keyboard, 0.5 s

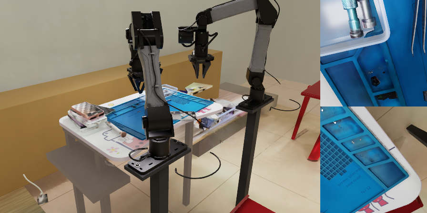R 179 346 1177, 1 100 0, 99 -1 13, 26. L -95 396 1130, -1 100 2, 49 3 -87, 33. Camera 473, 0 39 92, 100 0 0

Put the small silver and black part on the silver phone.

L> a2 w1
